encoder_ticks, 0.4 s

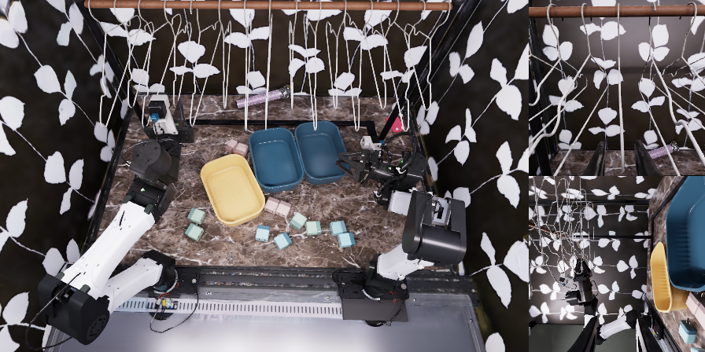R joints -13 89 28 65 -84 96, 311 -203 215, 33 94 1, -2 2 -100, 35. L joints -21 52 44 21 -23 5, 339 241 402, 98 3 17, 3 -100 -1, 26. Camera -170 9 961, 49 1 -87, 3 -100 0
1902,3055,2370,2787,1097,3139,35,1810,2641,2547,2288,1791,2108,26

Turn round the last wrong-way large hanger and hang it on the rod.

1902,3055,2370,2787,1097,3139,36,1718,2470,2478,2211,1708,2151,26
